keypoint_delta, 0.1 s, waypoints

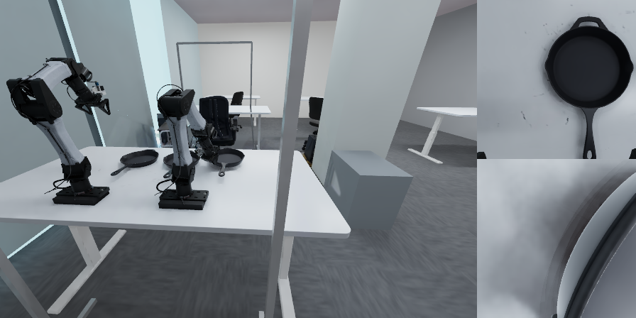R -136 448 970, 23 91 35, 52 -42 74, 4. L -722 159 975, 3 87 49, 100 0 -6, 94. Camera 487, 0 40 92, 100 0 0

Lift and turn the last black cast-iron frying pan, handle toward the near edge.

R498511493502498503497502497 L500500500505500500496500500
